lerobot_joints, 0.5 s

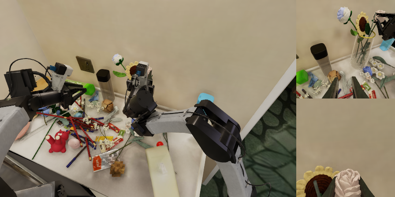R joints 56 122 80 76 69 -27, 406 9 297, 94 -28 20, -27 -96 -9, 31. L joints 15 68 54 -19 55 27, 341 257 264, 67 -67 -32, -70 -71 2, 24. Camera -119 1 704, 68 0 -73, 1 -100 0
{"right_j1.pos": 55.6, "right_j2.pos": 121.8, "right_j3.pos": 79.9, "right_j4.pos": 76.3, "right_j5.pos": 69.0, "right_j6.pos": -27.4, "right_grip.pos": 34, "left_j1.pos": 14.6, "left_j2.pos": 68.1, "left_j3.pos": 54.0, "left_j4.pos": -19.4, "left_j5.pos": 55.1, "left_j6.pos": 27.2, "left_grip.pos": 26}

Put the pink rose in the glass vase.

{"right_j1.pos": 55.6, "right_j2.pos": 121.8, "right_j3.pos": 79.6, "right_j4.pos": 76.2, "right_j5.pos": 69.1, "right_j6.pos": -27.1, "right_grip.pos": 61, "left_j1.pos": 14.6, "left_j2.pos": 68.1, "left_j3.pos": 54.0, "left_j4.pos": -19.4, "left_j5.pos": 55.1, "left_j6.pos": 27.2, "left_grip.pos": 26}
